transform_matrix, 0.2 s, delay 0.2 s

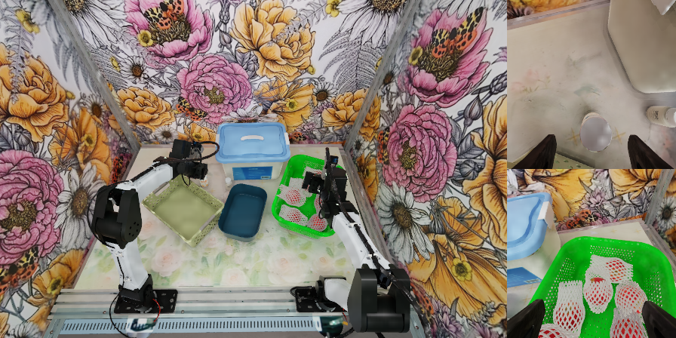R 385 -313 205, 89 -4 -45, -11 -99 -13, 92. L 490 180 116, 58 -20 -79, -30 -95 2, 68. Camera -142 -55 879, 64 -1 -77, -1 -100 1
right matrix: 0.434 -0.111 0.894 0.385 -0.165 -0.985 -0.041 -0.313 0.886 -0.130 -0.446 0.205; gripper: 0.092
left matrix: 0.756 -0.304 0.580 0.490 -0.226 -0.952 -0.204 0.180 0.615 0.023 -0.788 0.116; gripper: 0.068

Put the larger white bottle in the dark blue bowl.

left matrix: 0.754 -0.323 0.572 0.493 -0.244 -0.946 -0.212 0.175 0.609 0.021 -0.793 0.115
